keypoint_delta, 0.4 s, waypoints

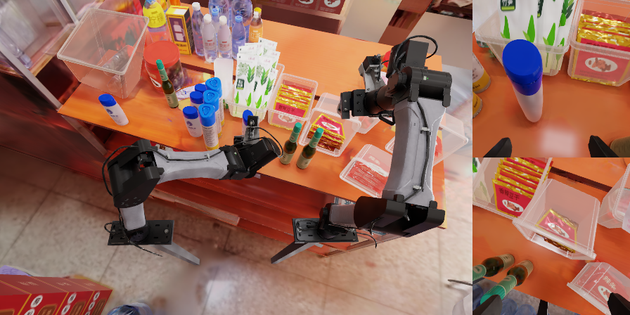R 336 553 436, -2 87 49, 100 0 4, 92. L 58 723 442, 15 51 84, 99 -7 -14, 67. Camera 859, 0 89 45, 100 0 0

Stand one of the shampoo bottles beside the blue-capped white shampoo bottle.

R500500500 L490502505482506508472494497
